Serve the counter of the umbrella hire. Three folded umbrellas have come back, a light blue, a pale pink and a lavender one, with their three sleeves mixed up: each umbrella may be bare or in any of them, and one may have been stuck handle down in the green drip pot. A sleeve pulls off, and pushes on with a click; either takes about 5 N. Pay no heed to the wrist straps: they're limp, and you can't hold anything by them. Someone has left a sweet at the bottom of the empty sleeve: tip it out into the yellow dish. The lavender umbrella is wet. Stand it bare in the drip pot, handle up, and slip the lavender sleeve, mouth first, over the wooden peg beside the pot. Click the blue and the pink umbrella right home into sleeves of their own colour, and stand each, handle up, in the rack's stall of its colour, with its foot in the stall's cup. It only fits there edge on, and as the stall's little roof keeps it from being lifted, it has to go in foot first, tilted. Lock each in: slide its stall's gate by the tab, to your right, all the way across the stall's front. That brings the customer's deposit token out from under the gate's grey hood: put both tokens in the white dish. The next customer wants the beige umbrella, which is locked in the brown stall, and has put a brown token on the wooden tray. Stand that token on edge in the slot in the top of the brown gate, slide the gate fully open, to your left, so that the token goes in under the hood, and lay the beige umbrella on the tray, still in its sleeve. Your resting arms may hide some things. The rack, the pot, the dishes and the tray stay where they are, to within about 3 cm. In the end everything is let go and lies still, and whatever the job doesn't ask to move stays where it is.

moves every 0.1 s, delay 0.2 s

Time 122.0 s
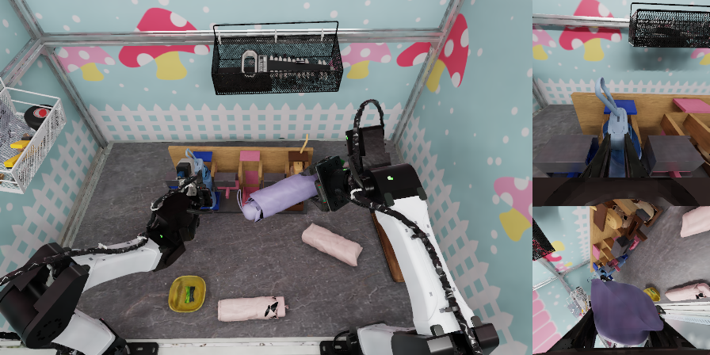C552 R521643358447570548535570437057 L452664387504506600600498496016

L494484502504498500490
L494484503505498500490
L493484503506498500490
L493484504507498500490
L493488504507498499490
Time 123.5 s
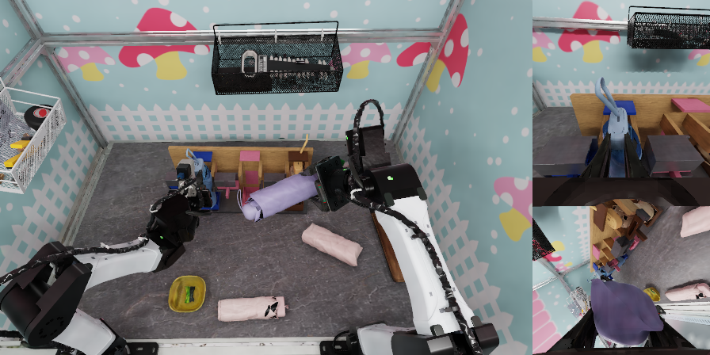C552 R521643358447570548535570437057 L453664387505503600600498495016

L495532504492498503490
L495534504491498503490
L495537504490498503490
L496539504490498503490
L496539504490498504490
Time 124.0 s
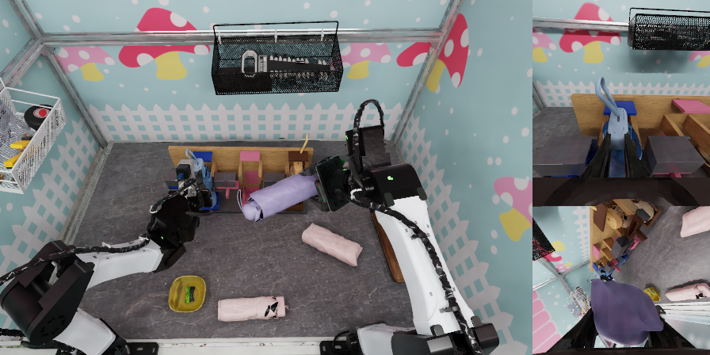C552 R521643358447570548535570437057 L452664387505502600600497495016

L496539504489498504490
L496538504489499504490
L496539503489499505490
L496539503488499505490
L496539503488499505490
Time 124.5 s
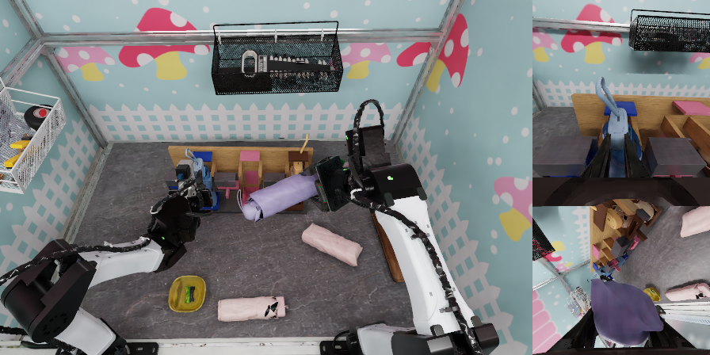C552 R521643358447570548535570437057 L452664387504501600600496496015

L496539503488499505490
L496539503488499505490
L496531502489499505490
L496524500489499505490
L496517499489499505490
L496510498489499505490
L496503497490499505490
L496496496492499505490
L496493496493499504490
L496490496494499503490
L496491498493499501490
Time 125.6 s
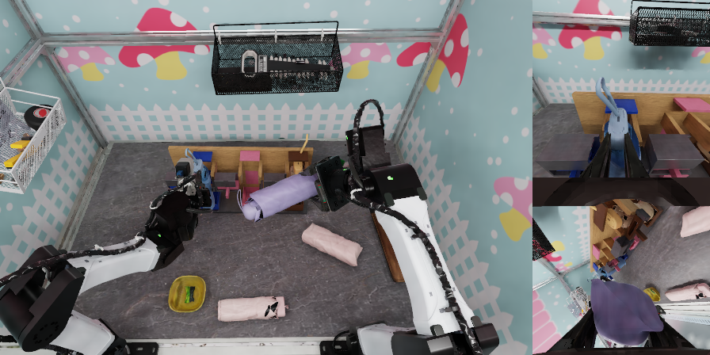C552 R521643358447570548535570437057 L452663387504508600600498496015

L496493499492499500490
L496496500493499500490
L496499500494499499490
L496504500497499499490
L496509501
